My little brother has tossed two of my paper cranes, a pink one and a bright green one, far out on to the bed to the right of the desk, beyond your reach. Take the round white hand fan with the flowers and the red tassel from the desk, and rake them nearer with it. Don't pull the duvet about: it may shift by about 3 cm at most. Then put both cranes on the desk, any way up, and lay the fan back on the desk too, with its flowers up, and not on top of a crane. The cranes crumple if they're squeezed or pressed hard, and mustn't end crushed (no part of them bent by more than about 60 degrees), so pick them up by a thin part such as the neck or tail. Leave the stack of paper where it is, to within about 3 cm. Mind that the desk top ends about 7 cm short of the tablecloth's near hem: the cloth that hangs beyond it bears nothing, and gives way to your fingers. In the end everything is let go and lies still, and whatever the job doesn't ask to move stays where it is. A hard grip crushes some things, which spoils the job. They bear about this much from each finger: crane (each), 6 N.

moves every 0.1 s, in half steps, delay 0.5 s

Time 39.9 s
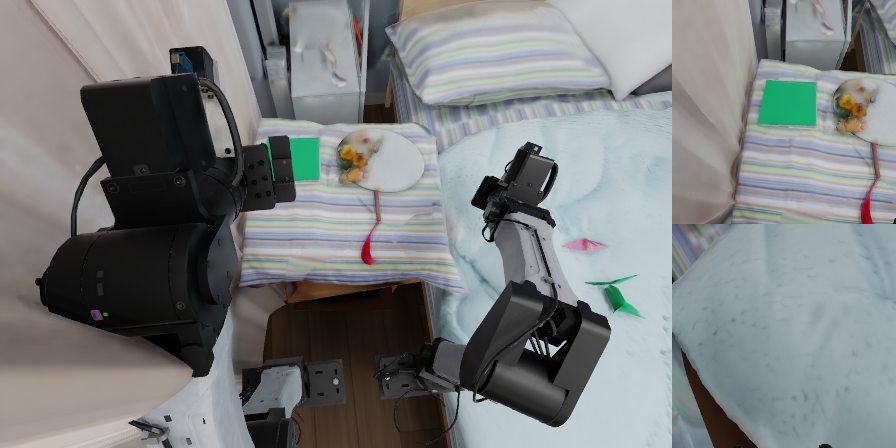C567 R593668338534576556586500448034 L471586312493565576600500508094

R627504401503536497500
R621504395503536497500
R598502406503530497500
R582500418503526497500
R561496438503518497500
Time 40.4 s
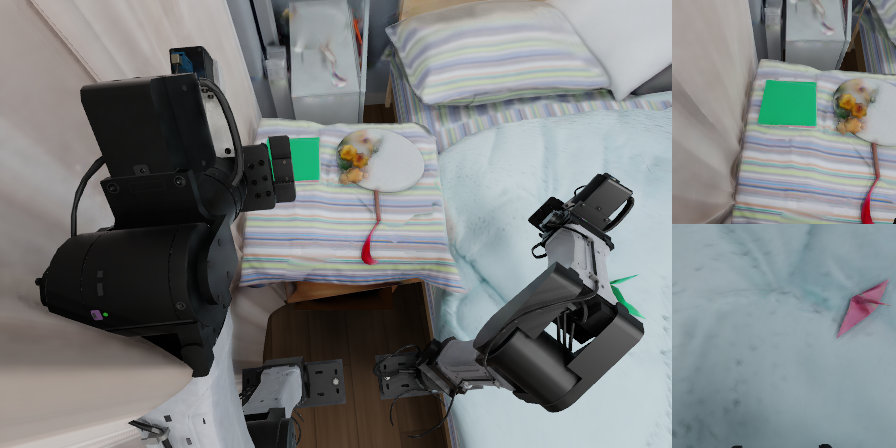C567 R623671322548577542566500425034 L471586312493565576600500508094

R547496452503514497500
R532494475504508495500
R518494489
R513494500
R510494501
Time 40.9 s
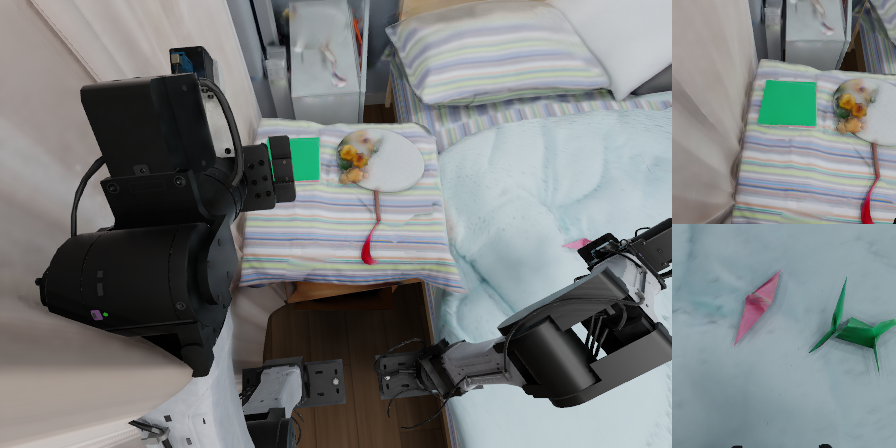C567 R643674300555578529546500411034 L471586312493565576600500508094

R510496501
R510496501
R509496499
R505498497
hold
